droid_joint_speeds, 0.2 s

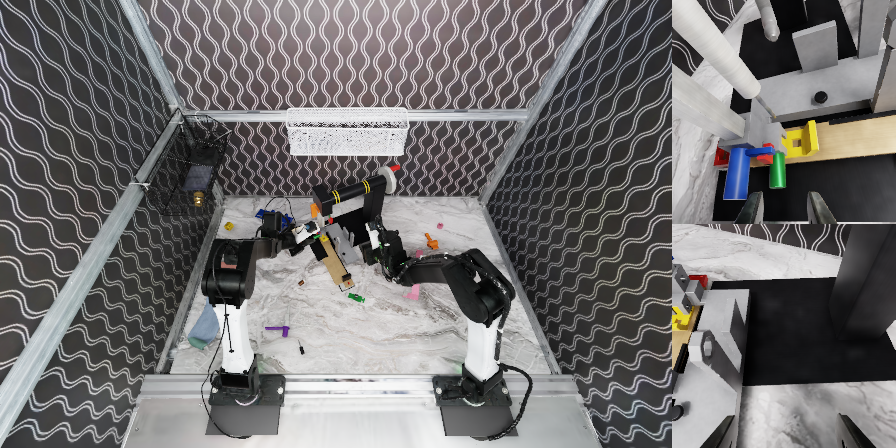R joints 31 115 58 26 6 4, 455 -53 67, 78 35 -52, 40 -92 -1, 59. L joints -4 119 67 8 39 54, 487 163 59, 51 -66 -55, -86 -39 -33, 28. Camera -125 62 900, 63 0 -78, 0 -100 0

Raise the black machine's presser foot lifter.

[-0.31, -0.11, -0.25, 0.12, -0.20, -0.11, 0.37, 0.10, -0.22, -0.12, 0.07, 0.36, -0.30, 0.70]
